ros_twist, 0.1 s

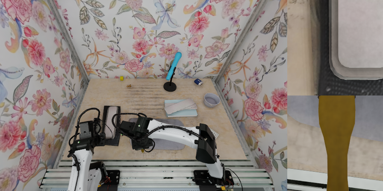R 132 82 115, 3 1 -100, 16 -99 0, 17. L 190 328 93, 50 1 -87, 3 -100 0, 39. Camera -124 67 863, 64 1 -77, 0 -100 -1

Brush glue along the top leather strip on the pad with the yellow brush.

right_twist: {linear: {x: 0.003, y: 0.002, z: 0.003}, angular: {x: 0.00, y: 0.00, z: 0.00}}
right_gripper: {position: 0.012}
left_twist: {linear: {x: 0.000, y: 0.000, z: 0.000}, angular: {x: 0.00, y: 0.00, z: 0.00}}
left_gripper: {position: 0.039}
